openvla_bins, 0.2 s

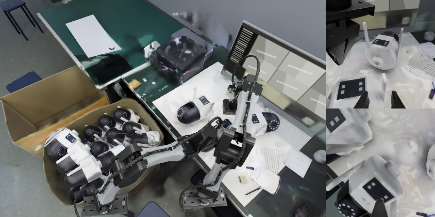R 314 23 919, -8 37 93, 100 8 6, 0. L 290 104 862, 82 -25 51, 51 73 -46, 29. Camera 981, -1 -55 -83

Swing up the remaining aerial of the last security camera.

126 127 125 129 128 128 0 121 128 125 128 127 128 83
